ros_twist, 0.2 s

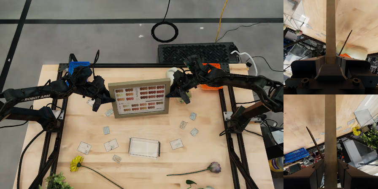R 122 -118 154, -28 83 -49, -92 -9 38, 19. L 97 143 159, -10 -87 -48, 92 10 -37, 19. Camera -275 -10 1047, 40 2 -91, 1 -100 -1

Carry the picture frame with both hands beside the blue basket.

right_twist: {linear: {x: 0.039, y: 0.027, z: 0.001}, angular: {x: 0.01, y: -0.01, z: -0.03}}
right_gripper: {position: 0.000}
left_twist: {linear: {x: 0.053, y: 0.024, z: -0.001}, angular: {x: -0.03, y: 0.03, z: -0.06}}
left_gripper: {position: 0.000}
